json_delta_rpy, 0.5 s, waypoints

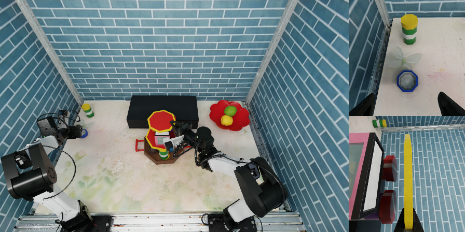R 371 -57 243, 71 70 -1, 2 -1 100, 6. L 435 478 118, 77 7 -63, 7 -100 -3, 83. Camera -120 -52 890, 64 -2 -77, -1 -100 1

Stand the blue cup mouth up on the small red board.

{"right": {"position": {"x": 0.1, "y": 0.0, "z": 0.2}, "rotation": {"roll": 0.1, "pitch": 0.0, "yaw": 0.0}, "grip": 0.00}, "left": {"position": {"x": 1.9, "y": 2.4, "z": -66.1}, "rotation": {"roll": -2.2, "pitch": 5.9, "yaw": 0.4}, "grip": 0.91}}
